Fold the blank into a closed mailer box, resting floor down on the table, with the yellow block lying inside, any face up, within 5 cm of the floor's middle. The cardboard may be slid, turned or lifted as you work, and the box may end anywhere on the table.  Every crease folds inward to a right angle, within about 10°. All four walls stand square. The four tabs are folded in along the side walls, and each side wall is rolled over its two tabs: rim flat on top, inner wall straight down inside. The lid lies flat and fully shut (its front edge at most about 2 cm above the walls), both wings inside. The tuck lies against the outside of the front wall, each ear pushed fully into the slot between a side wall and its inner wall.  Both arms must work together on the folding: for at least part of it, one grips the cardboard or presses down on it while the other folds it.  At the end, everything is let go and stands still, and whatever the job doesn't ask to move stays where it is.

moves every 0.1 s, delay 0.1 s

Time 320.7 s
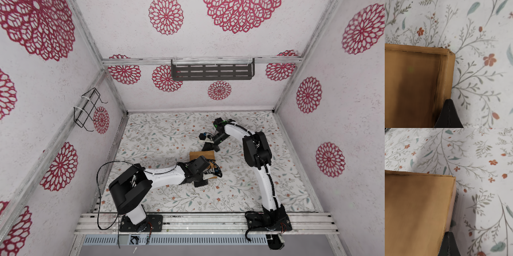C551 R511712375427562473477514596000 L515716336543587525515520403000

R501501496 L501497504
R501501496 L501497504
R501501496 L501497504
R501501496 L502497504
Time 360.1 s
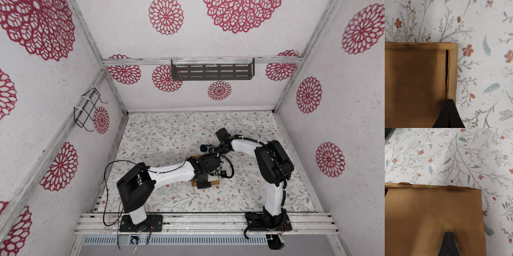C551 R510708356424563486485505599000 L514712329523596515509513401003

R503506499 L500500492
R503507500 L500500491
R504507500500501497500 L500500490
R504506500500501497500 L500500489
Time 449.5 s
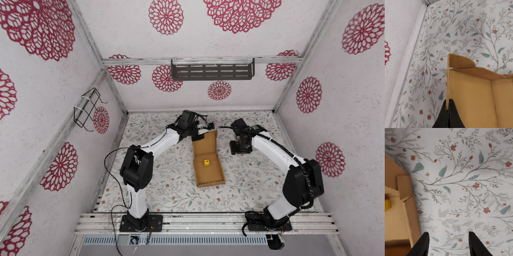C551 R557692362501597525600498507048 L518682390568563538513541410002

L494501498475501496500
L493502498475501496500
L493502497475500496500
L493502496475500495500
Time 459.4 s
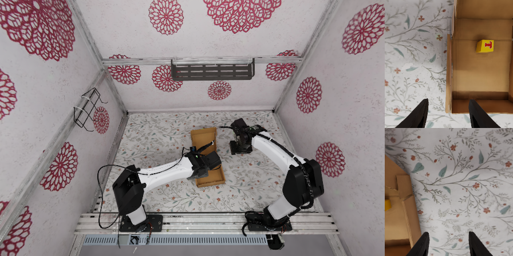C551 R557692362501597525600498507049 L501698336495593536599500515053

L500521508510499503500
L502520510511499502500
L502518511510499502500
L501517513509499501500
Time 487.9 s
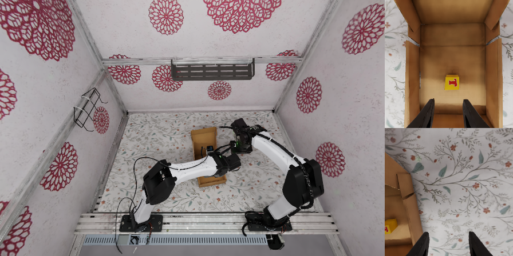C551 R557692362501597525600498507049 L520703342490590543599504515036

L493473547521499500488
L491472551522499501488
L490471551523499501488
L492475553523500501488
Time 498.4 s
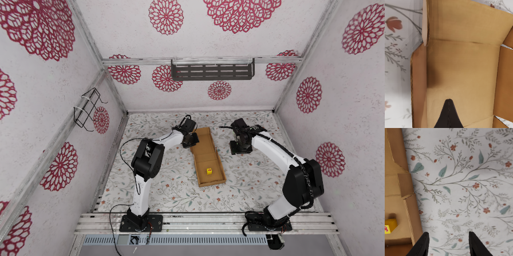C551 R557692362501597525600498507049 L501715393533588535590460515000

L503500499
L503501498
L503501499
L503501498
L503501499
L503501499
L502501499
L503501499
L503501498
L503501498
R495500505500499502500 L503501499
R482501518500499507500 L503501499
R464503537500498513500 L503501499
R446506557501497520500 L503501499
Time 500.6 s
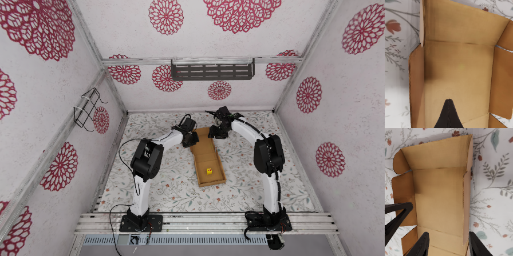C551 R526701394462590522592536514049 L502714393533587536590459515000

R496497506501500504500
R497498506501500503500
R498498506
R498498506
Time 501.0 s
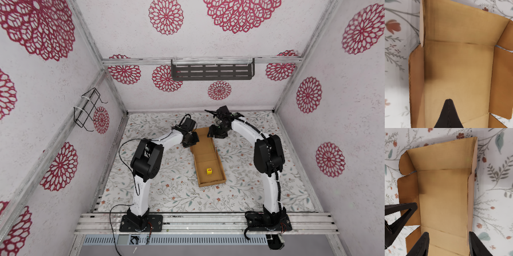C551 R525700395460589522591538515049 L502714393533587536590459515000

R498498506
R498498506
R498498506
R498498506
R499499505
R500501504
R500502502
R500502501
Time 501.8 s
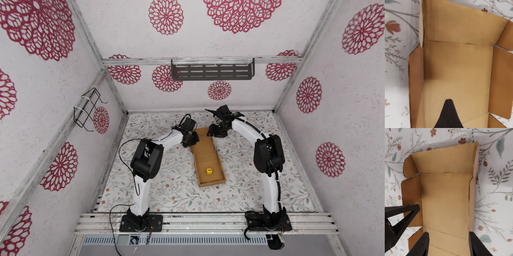C551 R525699396458588523591539515049 L502714393534587536590459515000

hold
hold
hold
hold
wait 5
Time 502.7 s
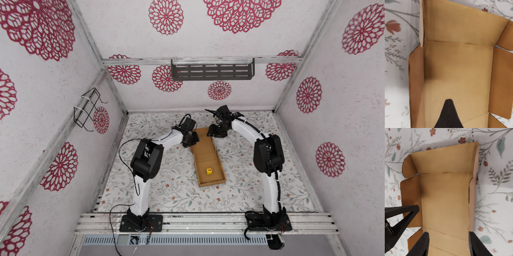C551 R525700396458588523591539515049 L502714393533587536590459515000

hold
R498501500500500500495
R497501500500500500495
R495502500500500500492
R494502499500500500492
R493502498500500500492
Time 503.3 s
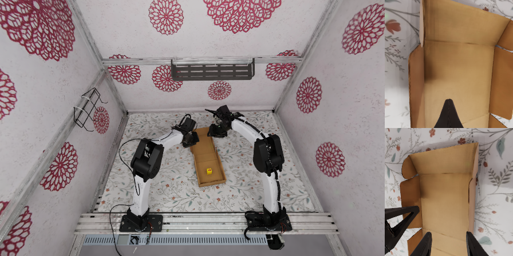C551 R525700396458588523591540514041 L502714393533587536590459515000

R492502498500499500492
R493510498500499500492
R494518499500499500492
R495525498500499499492
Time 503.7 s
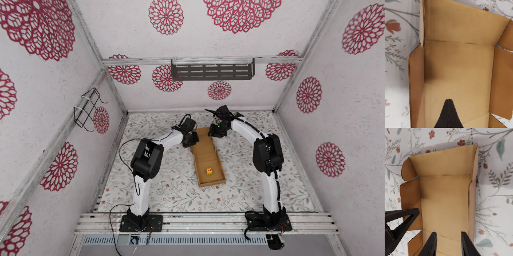C551 R524701398458587524591540514029 L502714393533587536590459515000

R496531495499499499492
R496533494498499499492
R496532495499499499492
R498523496500499499492 L498500500
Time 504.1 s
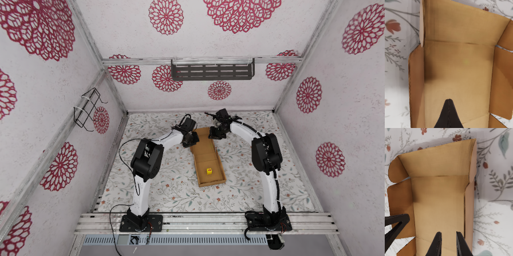C551 R524708398458587524591540513017 L502714393533587536590459515000

R501516496500499499493 L496501499
R503510496500499499494 L495501499
R505508496499499499495 L494501498
R508509495499498499495 L490502496
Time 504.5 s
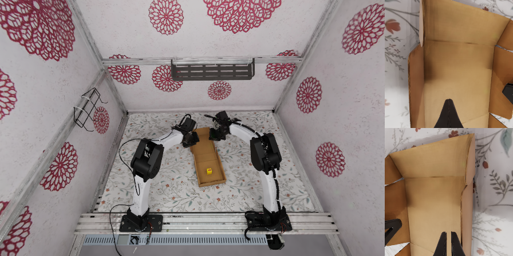C551 R524712398457587525590541514005 L502714393534587535590459515000

R512508496 L485502496
R516509496 L481501496
R517507496 L480496498
R520509496 L478493498504501499500
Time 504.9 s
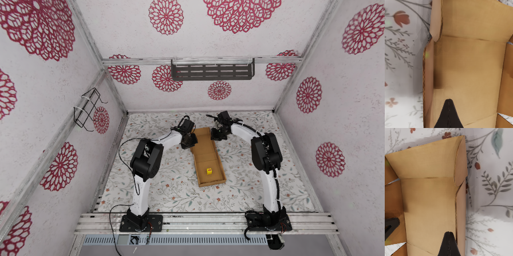C551 R527712399457587524590541513000 L498718391532589533590461517000

R523509496499498498500 L476491498505501498500
R523513496499497498500 L476492498505502498500
R521515496499497499500 L479494501505501498500
R514515495500497499500 L484497501505502499500
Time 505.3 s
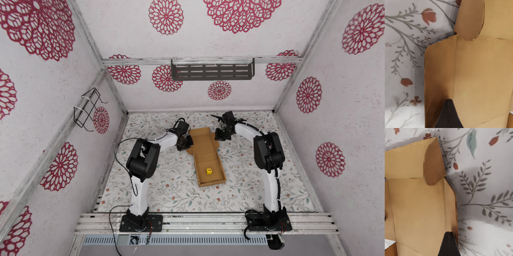C551 R534715400458587524591541512000 L492720390533589532590460518000

R508516494500497499500 L489498500505502499500
R504516493499497499500 L492497500505502499500
R504515494499497499500 L493497501505501499500
R504516494499497499500 L492499501504501500500
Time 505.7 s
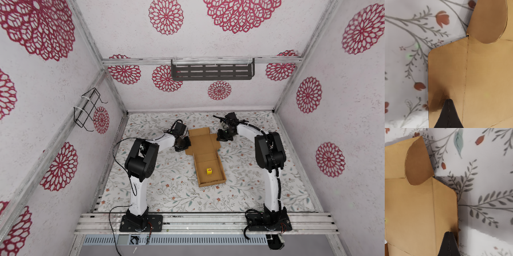C551 R536717400457587525590541513000 L489722390534588533590459516000

R505518493498498499500 L492501500503501500500
R502509491498498499500 L494495498
R500499490498498499500 L495488496
R499490489 L496481495
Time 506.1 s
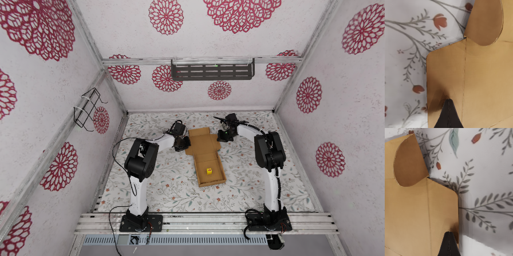C551 R537719401457587525590541514000 L490722390536587534589458515000

R498484488 L497475494
R488479480496497498500 L510471492500501501500
R477474475495496498500 L523467491499502500500
R470470471495496498500 L532466491498502499500
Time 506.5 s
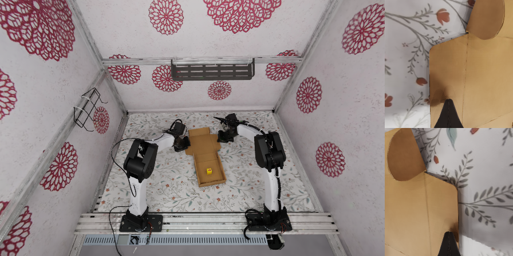C551 R537719399458588521591541512000 L490720389535588531590459516000

R464468467495495498500 L537470485496503499500
R474474461494496498500 L529483475494502499500
R486480460494497498500 L520495469492501500500
R495487460494498498500 L512503466492501501500
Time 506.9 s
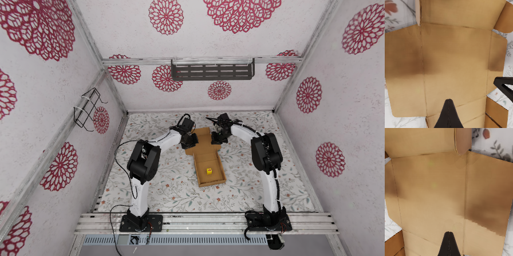C551 R526714391457589514590541516000 L502712386538588528590458513000

R500492467495499497500 L506501474494500500500
R502495471496499498500 L502500475495500500500
R503495473497499498500 L500496478497500499500
R503494473497498498500 L499494478
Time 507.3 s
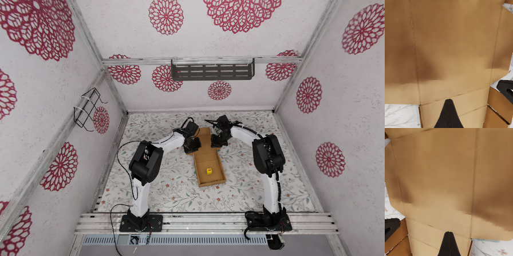C551 R526714384458590510590540514000 L505715379537590522590460515000

R501491479 L500490483
R500493480 L501488487
R501494479 L502488489501501498500
R501493478 L502489487
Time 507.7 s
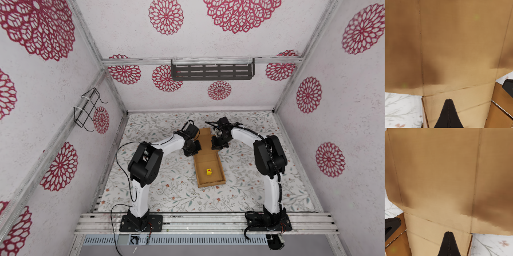C551 R527714381459591508591540513000 L505716375536591519591461516000

R501491480499498500500 L502490486
R501491482 L501490485
R500491484 L501489488
R499491486 L501488493502500498500
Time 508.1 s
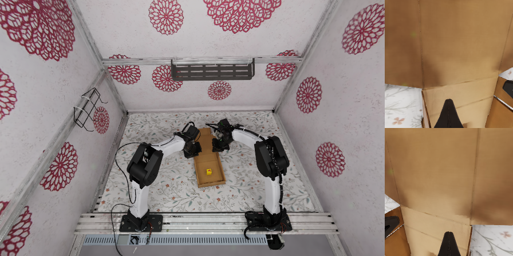C551 R528715377459591506591540513000 L505716371536592518591461516000

R498490489 L501488496502500498500
R498490490 L500489497502500498500
R498490490 L500489497502500498500
R498490490 L500489497502500498500
R498490490 L500489497503500498500
R498490490 L500489497503500498500
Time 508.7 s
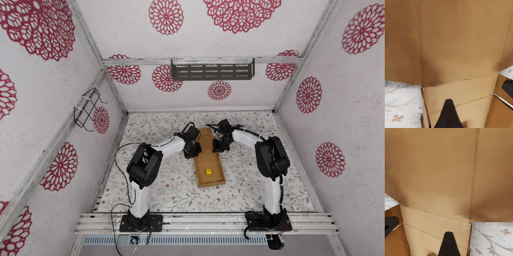C551 R528715376459591506591540513000 L505716371536592517591461516000

R498490490 L500490497502501498500
R497491492 L501492498
R498495494 L500494498
R500501496 L500493498
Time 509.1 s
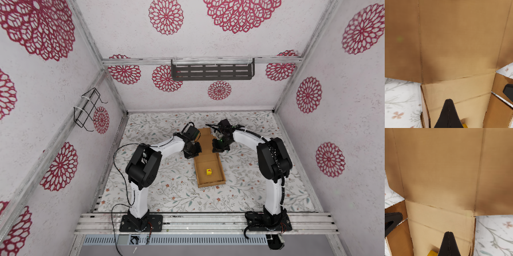C551 R527712375458591507590540515000 L505715371537591518590460516000

R502504496 L500494498
R502504496 L500494498
R502503497 L500494498
R501503497 L500494498
R501502497 L500494498
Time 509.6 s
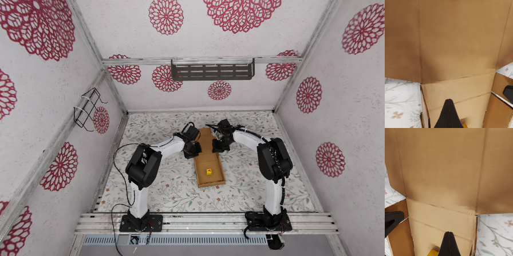C551 R527712374458591507590540515000 L506715370537591518590460516000

R501502498 L500494498
R501502497 L500495499
R501502498 L500498499
R501502498
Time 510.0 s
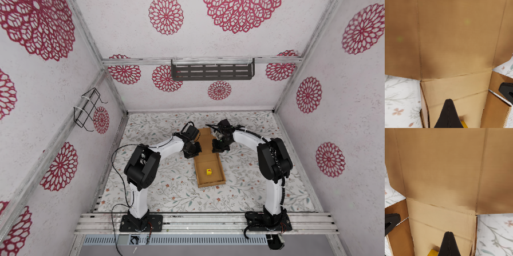C551 R527712374458591507590540515000 L506713370538591519590459516000

R501502498
R501502497
R501502498
R501505497 L500490498500501502500
R500509496 L500481497500501505500
R500512496 L501472496500502507500
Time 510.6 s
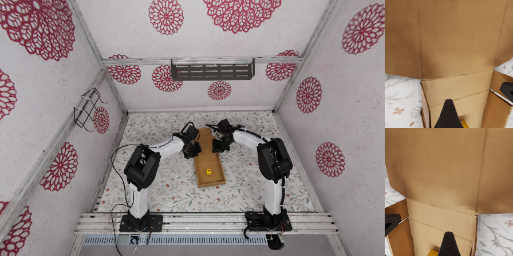C551 R527712374458591507590540515000 L505713369537591518590460516000

R498513497499501499500 L501465498500502508500
R497512499 L495472491499501512522
R497513499 L489482482498500516522
R499515499 L485491474496499520514
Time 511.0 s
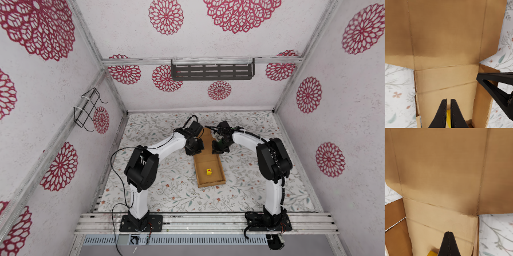C551 R526714373458591506590540514000 L508704369533593518592464513015

R500517499500502499500 L484493473496499521500
R500517500 L482496476497498521500
R500516501 L480500477497497520500
R500513503 L481502484498496516500
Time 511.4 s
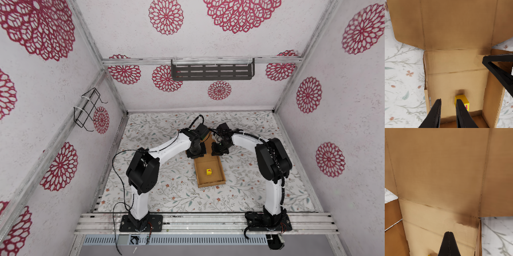C551 R526717372458591507590541514000 L506702360518597514597480511021

R501513503 L483502486498496515500
R502514501 L484502489499496514500
R502516500 L486502489499497513500
R502516500498501497500 L488502491499497512500
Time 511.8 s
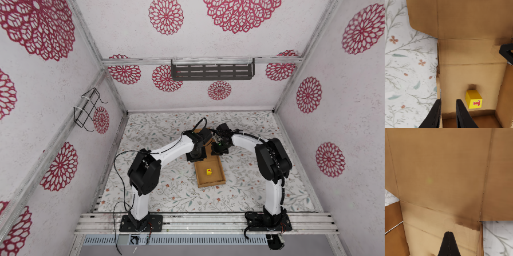C551 R525717373457590508590541514000 L503703355507599513599492512021

R502517500498501497500 L489505495500497509500
R503519500498501497500 L490507499500497507500
R503520500498501497500 L491508501500498506500
R503520499498501497500 L492511501499498506500
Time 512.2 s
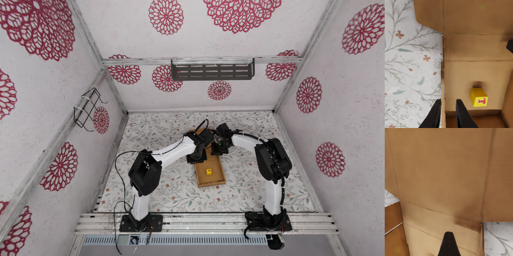C551 R525717373457590509590542514000 L503704353502599513599496512021

R503519499497500497500 L492514500499498506500
R503518499497500497500 L492515500499498505500
R503517499498500497500 L492514499499498505500
R503516499498500497500 L492511500499498505500
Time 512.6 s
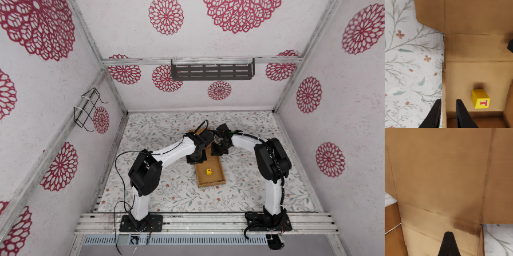C551 R525718373457590509590542514000 L502705353502599513599497512021

R503515500498500497500 L493508501499498505500
R503515499498500497500 L493508501499498505500
R503515499498500497500 L493508501499498505500
R503515499498500497500 L493508501499498505500
R503515499498500497500 L493508501499498505500
R503515499498500497500 L493508501499498505500
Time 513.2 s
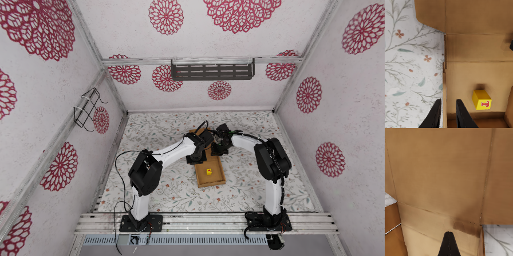C551 R525718373457590509590542514000 L502705353502599513599497513021

R503514499498500497500 L494508501499499505500
R503510500 L495507500499499504500
R502505499 L497505500499499503500
R502504499 L498503499
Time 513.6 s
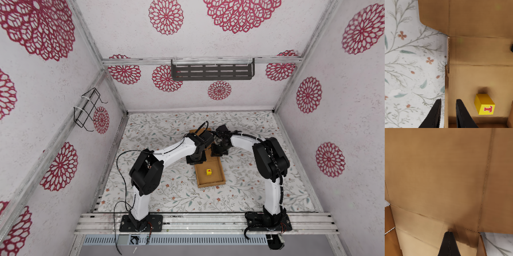C551 R525721373458590508590541513000 L501707353499599514599499514022

R502504499 L498502499
R502504499 L498502499
R502504499 L498502499
R502504499 L498502499
R502504499 L498503498
R501504499 L499502499
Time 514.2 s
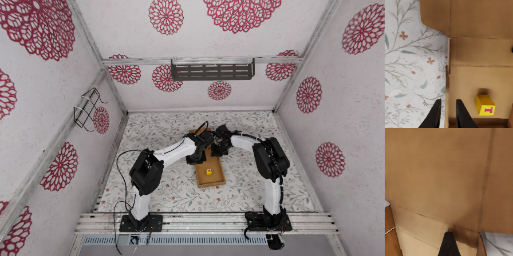C551 R525721373458590508590541513000 L501707353498599514599500514022

R501504499 L499502499
R501504499
R501504499
R501504499
R501502500 L500501497497500500508
R500501500500500500500 L501502495494500499508
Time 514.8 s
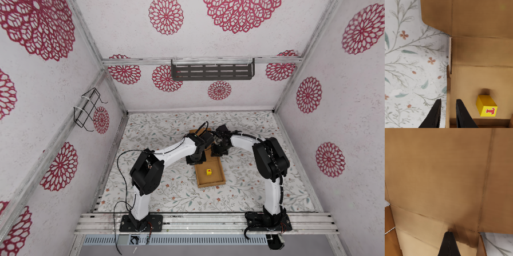C551 R525721373458591507590541513000 L500707353498599513599501514023

L501502493492500499505
L503500492491501497500
L504499490490501497500
L504499490489501497500
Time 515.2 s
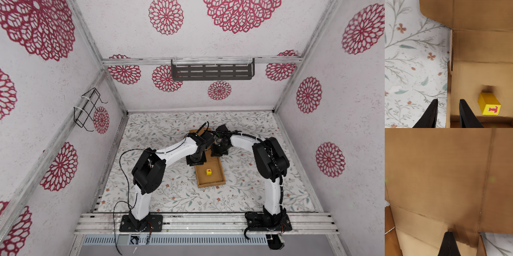C551 R525721373458591507590541513000 L501708351497600507599502514030

L503502492490500497500
L501505493492500497500
L499506493493500497500
L499506494493501497500
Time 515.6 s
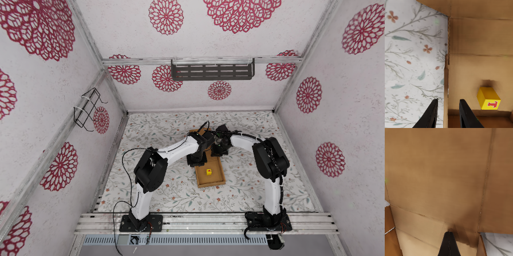C551 R525721373458591507590541513000 L502709349498600500599502514030

L499509494493501498500
L498511493493501499500
L498512493492501499500
L498511492492500498500
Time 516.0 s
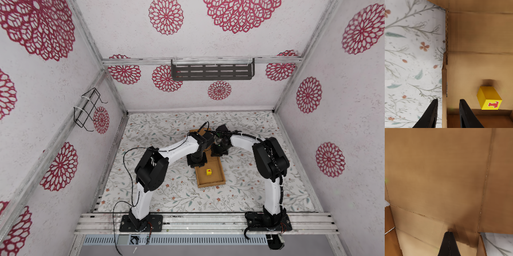C551 R525721373458591507590541513000 L502711348499600497599501514030

L497508494494500498500
L497505495495500499500
L497504496496501499500
L498503497497501499500
